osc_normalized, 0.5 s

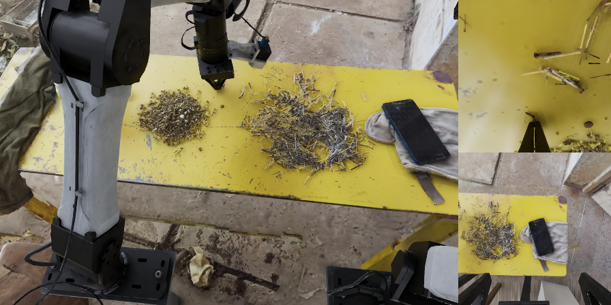R 273 -272 306, 48 0 -88, -1 -100 -1, 95. L 409 99 13, 1 1 -100, -96 -26 -2, 3. Camera -79 -5 551, 50 9 -86, 10 -99 -5

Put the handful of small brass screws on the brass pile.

[0.000, 0.000, 0.000, 0.000, 0.000, 0.000, -1.00, -0.109, 0.084, 0.179, -0.008, 0.005, 0.175, 1.00]
